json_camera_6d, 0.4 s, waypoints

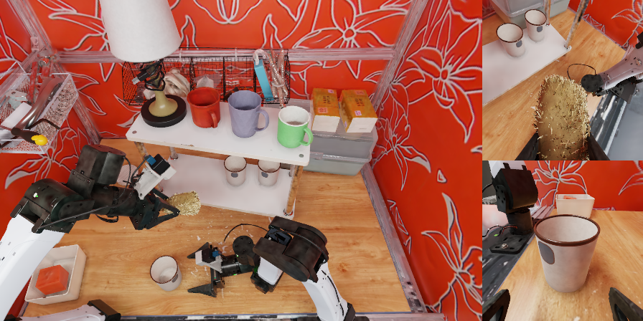R -144 329 806, -98 20 3, -14 -75 64, 93. L -163 106 635, 68 21 71, 57 45 -68, 39. Camera 882, -1 -64 -76
{"right": {"position": [-0.144, 0.329, 0.806], "rotation": [-0.151, -0.627, -0.764, -0.136, -0.752, 0.644], "gripper": 0.093}, "left": {"position": [-0.163, 0.106, 0.635], "rotation": [0.462, -0.867, -0.188, 0.574, 0.454, -0.681], "gripper": 0.039}}

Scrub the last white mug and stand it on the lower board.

{"right": {"position": [-0.211, 0.335, 0.809], "rotation": [-0.144, -0.623, -0.769, -0.118, -0.761, 0.639], "gripper": 0.093}, "left": {"position": [-0.163, 0.106, 0.635], "rotation": [0.461, -0.867, -0.189, 0.574, 0.454, -0.681], "gripper": 0.029}}
